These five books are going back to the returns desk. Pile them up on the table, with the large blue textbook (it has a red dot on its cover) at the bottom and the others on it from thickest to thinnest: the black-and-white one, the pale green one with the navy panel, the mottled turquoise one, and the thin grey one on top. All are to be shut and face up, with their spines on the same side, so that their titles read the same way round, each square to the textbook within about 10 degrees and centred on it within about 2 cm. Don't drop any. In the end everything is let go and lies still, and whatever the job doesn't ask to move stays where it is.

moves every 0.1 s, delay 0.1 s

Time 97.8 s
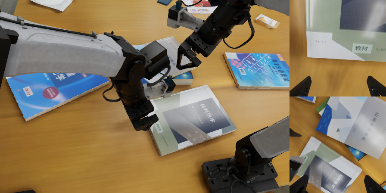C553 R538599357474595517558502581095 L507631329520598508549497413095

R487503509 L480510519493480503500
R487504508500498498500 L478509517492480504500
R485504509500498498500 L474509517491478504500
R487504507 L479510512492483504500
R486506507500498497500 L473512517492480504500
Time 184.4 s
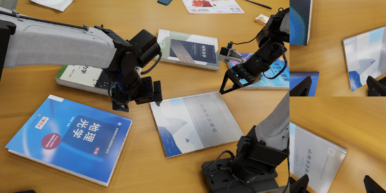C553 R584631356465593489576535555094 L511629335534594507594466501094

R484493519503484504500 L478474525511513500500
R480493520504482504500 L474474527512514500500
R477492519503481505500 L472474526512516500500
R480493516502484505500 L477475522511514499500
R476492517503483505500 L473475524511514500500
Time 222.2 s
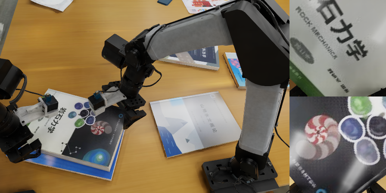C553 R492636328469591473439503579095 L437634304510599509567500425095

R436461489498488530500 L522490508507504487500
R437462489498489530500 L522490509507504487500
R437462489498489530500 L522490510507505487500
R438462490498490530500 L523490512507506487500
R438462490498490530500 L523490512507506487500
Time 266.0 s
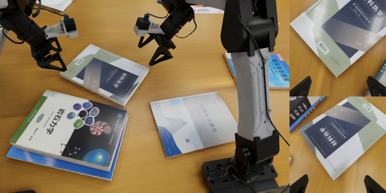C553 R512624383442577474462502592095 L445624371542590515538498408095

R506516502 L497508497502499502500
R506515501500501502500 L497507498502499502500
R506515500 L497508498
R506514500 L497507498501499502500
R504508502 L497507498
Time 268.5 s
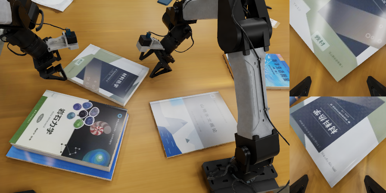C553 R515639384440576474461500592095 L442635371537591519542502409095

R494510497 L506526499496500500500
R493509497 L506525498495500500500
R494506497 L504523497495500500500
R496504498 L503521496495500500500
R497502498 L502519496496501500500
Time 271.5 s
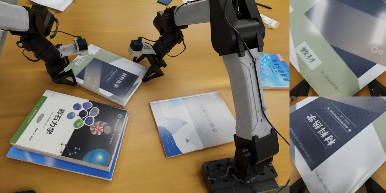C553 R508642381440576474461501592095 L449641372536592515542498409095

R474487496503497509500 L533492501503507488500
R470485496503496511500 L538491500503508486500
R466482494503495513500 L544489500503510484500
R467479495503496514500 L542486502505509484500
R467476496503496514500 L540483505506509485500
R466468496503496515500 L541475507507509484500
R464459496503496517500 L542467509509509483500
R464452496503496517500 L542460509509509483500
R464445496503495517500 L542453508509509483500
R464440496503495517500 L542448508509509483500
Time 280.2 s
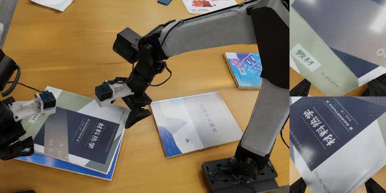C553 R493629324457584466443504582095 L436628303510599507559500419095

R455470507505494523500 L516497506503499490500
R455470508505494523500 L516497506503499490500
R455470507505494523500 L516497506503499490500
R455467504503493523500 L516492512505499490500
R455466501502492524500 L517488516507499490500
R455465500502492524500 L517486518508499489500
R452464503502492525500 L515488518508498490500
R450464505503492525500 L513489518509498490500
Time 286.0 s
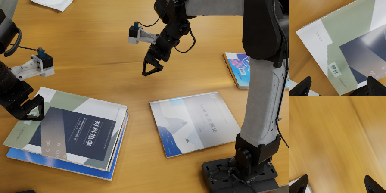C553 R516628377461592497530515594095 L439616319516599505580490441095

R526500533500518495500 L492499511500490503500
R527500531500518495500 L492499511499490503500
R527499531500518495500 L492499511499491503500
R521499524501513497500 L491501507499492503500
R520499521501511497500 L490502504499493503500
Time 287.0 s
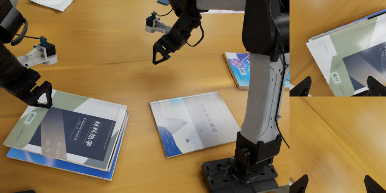C553 R529629389467594506558515580095 L442614325519598506585487449095

R513498516502506498500 L489502504499494504500
R513498517502506498500 L489502504499494504500
R512498516502506498500 L488502503500494504500
R511498514502504499500 L488502502500495505500
R509498512502503499500 L487502501500495505500
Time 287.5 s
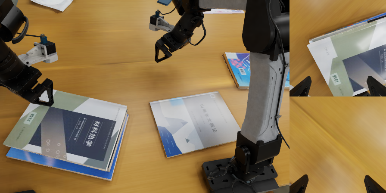C553 R531629391469595507563515576095 L442614326519598506586486450095

R507498511 L487503501500496505500
R507498511 L487503501500496505500
R507497511 L487502501500496505500
R506498509 L488502501500496505500
R504498505 L490502501500497504500
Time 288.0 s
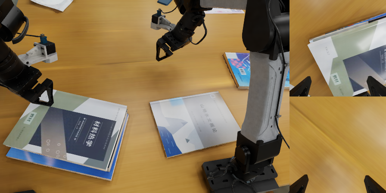C553 R533628393469595509565514575095 L441614326518598506587488451095

R501500502 L492502500500498503500
L495502500
L498501499
hold
hold
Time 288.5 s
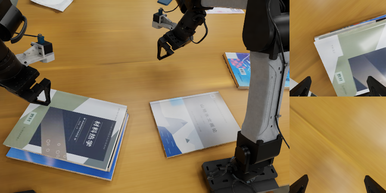C553 R533629394470595510565513575095 L439614327515599507588490453095

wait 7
R513500508499507499500 L502500504499498499500
R525501517499514497500 L504498510499496498500
R526501518499515497500 L505498511499495498500
R533503519498519497500 L506496516500495497500
R534503518498522497500 L508494518501494497500
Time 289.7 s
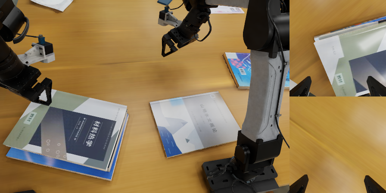C553 R541628399473595513574512567095 L439616328515599505589489457095

R529503515498519497500 L508493517501495497500
R531502514498520497500 L508494518501494497500
R535502515498522497500 L509494519500494497500
R530502513498519497500 L508495517500495497500
R534503514498521497500 L509495517500495497500
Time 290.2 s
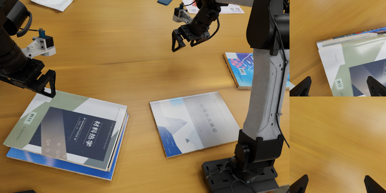C553 R553629406480596517588510547095 L441615334516598506592487464095

R536503513498522497500 L509496516500494496500
R531503510498520498500 L509495515500495497500
R534502510498521497500 L510496517500495497500
R538502510499523497500 L510496518500495497500
R533502509499520497500 L510496516500496497500
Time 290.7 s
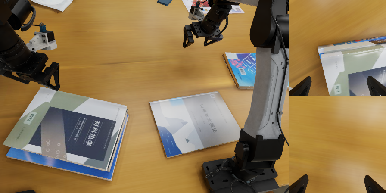C553 R566629411487597520596507525095 L442615338518598506594484470095

R537503508499521497500 L511496516500495497500
R539503509499522497500 L512496516500495496500
R534502507499520498500 L511496515500496497500
R537502506499521498500 L511497516500495497500
R540502505500522497500 L512498517500495497500
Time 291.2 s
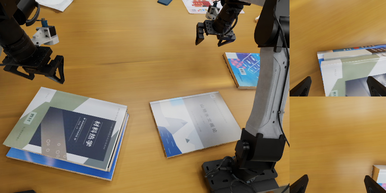C553 R580630414495598521600505502095 L444614343520598506596482477095

R534502504500520498500 L511498516500496497500
R538502503500521497500 L512498516500496496500
R540502503500522497500 L512498517500495496500
R535501503500520497500 L511498516500496497500
R539502501500521497500 L512498517500495497500
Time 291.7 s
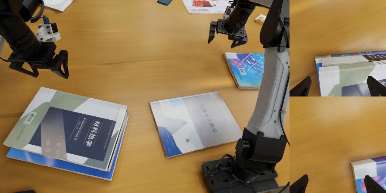C553 R595630416503597522598502478095 L446615347522597506596479484095

R542502499500523497500 L512499518500495497500
R536502499500520498500 L512499516500496497500
R539502498500521497500 L512499516500496497500
R541502497500522497500 L512500517499495497500
R536502496500520497500 L512499516500496497500
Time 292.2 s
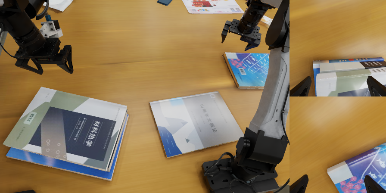C553 R609630416510597521590500456095 L448616352524597506597477490095

R539502494501521497500 L512500516499496497500
R542502492501523496500 L512501515499495497500
R537501494501520496500 L512500514499496497500
R540501493501521496500 L512501514499496497500
R542501492501522496500 L513501515499495496500
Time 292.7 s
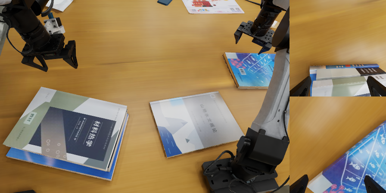C553 R624631414518597519577499436095 L450617357526596506597474497095

R537501491501520496500 L512501514499496497500
R539502489501522496500 L513502514499496497500
R541502486501523496500 L513502515499495497500
R537501489501521496500 L513502514499496497500
R539501486501521496500 L513502515499496497500
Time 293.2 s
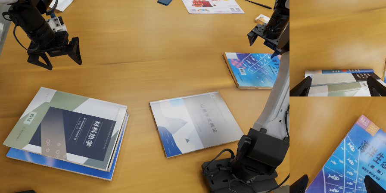C553 R638631410524596516559498419095 L452618361528596506596472504095

R541501484501522495500 L513503515499495497500
R536501485501520496500 L512502514499496497500
R538501483501521495500 L513503514499496497500
R540501481501523495500 L513504515499496497500
R535501482501521495500 L513503513499496497500
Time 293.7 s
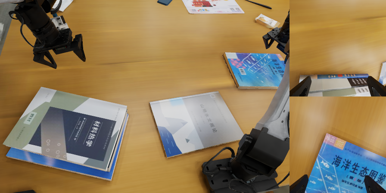C553 R652631405531595511539498408095 L454619365530595506595470510095

R534501482501520495500 L513504512499496497500
R529501482501518495500 L512503511499497497500
R526500484501516495500 L511503512499497497500
R523500487500514496500 L511502511499498498500
R520501490500512496500 L510502509
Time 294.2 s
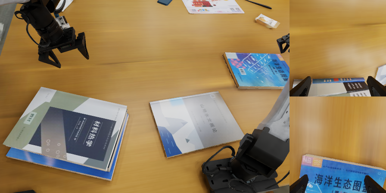C553 R663631399535593506520499402095 L456621368532595506593468516095

R514501493500509497500 L509501506500499498500
R511502491499508497500 L509501504
R511501491499507497500 L508502505
R512501491499508497500 L508502505499500499500
R513501491499508497500 L509503506499500499500
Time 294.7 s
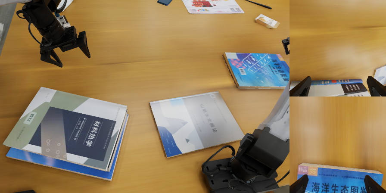C553 R666631398537593505513500401095 L456621369532595506593467518095

R513501491500508497500 L509502506
R511501491499507497500 L509502504500500499500
R508501492499506497500 L508501503
R506502494499504497500 L507501503
R504501496499504497500 L507501503
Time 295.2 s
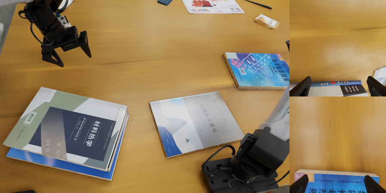C553 R669631396538593503509500400095 L457621370532594506593467519095

R504502496499503497500 L507501503
R504502496499503497500 L506501503
R504502496499503498500 L504501502
R503501497499503498500 L502500502
R503499498
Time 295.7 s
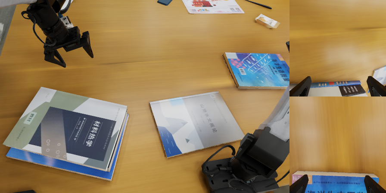C553 R669631395539592502507499400095 L459622370533594505593467518095

R502499499
hold
hold
hold
hold
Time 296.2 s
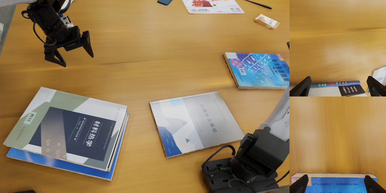C553 R670631395540592501505499400095 L459622371533594506592467518095

R500508501
R500515501
R500520501
R500521501
R501517502
R501514502
R499514501500499502500
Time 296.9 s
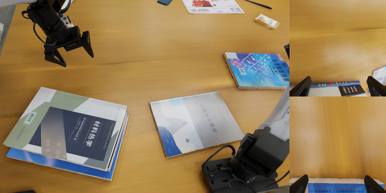C553 R670636395540591502505499400095 L459622371533594506592467518095

R499515500499499505500
R498516500499499507500
R498516500499499508500
R496510500500499507500
R495504500500498505500
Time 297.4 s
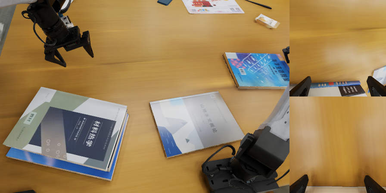C553 R671641395537593500505498400095 L459622371533594506592467518095

R495501501500498504500
R495501502501498503500
R496500502501498503500
R496501502501498503500
R497501501
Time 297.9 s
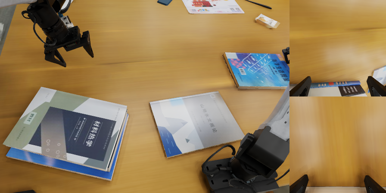C553 R670641395535594501505499400095 L459622371533594506592467518095

R498500500
hold
hold
hold
hold
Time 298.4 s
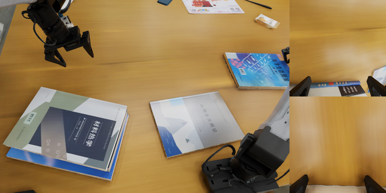C553 R670642396533594502506500400095 L459622371533594506592467518095

hold
R495499500
R490498500
R489499499
R489497498
R474502496497500507500
R460507494495499514500
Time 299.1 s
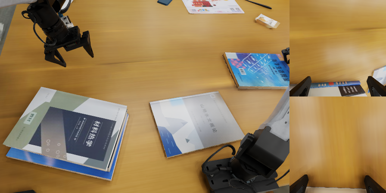C553 R670642395535594503506501400095 L459622371533594506592467518095

R454509494494498517500
R441508493493498520500
R429507493494498522500
R419507494494497524500
R426508494494497522500
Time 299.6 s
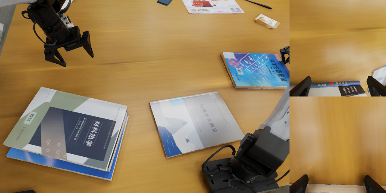C553 R663641395528596502505501400095 L459622371533594506592467518095

R423509494494497522500
R435511492494498520500
R429511490494499521500
R423511491494498523500
R429511491494498522500
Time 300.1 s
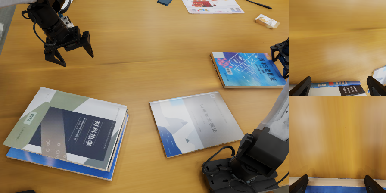C553 R651640396520598502506501400095 L459622371533594506592467518095

R436512491494498520500
R433512490494499521500
R424511488494499523500
R429512488494499522500
R435511489494498521500
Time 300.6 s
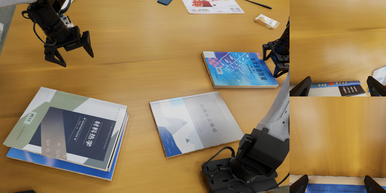C553 R640640396511599502507502400095 L459622371533594506592467518095

R432511489493499521500
R426509487493499523500
R427508487493499522500
R420507486493498524500
R419505486493498524500
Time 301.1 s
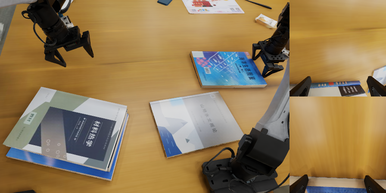C553 R628642396500600501508501400095 L459622371533594506592467518095

R431502486494499521500
R431499486494499519500
R431498486494500517500
R438498486495500516500
R435498487495500515500
